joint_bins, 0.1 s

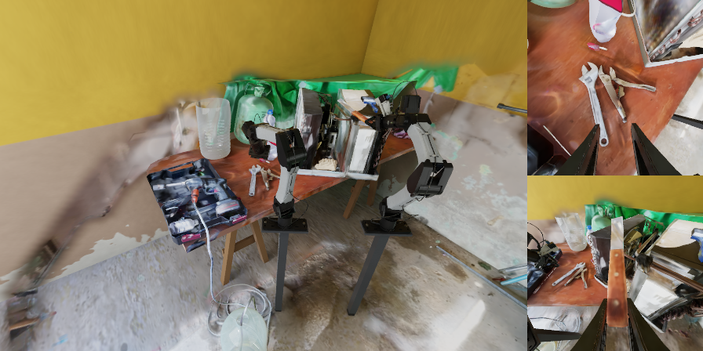R joints -3 58 79 -46 -36 -13, 281 -146 412, 77 54 -34, 57 -82 -2, 25. L joints 32 83 70 -54 26 41, 315 343 184, 52 -18 -84, -26 -96 5, 42. Camera -818 308 874, 82 2 -58, 3 -100 1

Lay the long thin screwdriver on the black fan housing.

133 135 131 134 142 134 0 130 133 130 130 121 123 93
